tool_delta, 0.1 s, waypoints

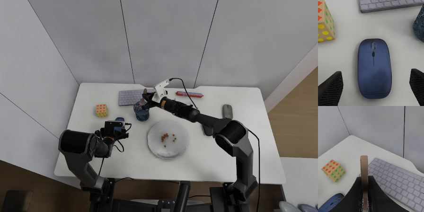R -67 809 534, -73 37 58, 67 24 70, 5. L -231 958 417, 4 65 76, 100 0 -5, 79. Camera 1029, 0 86 50, 100 0 0

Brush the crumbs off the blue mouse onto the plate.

R496500507500499501495 L492499485501497499501
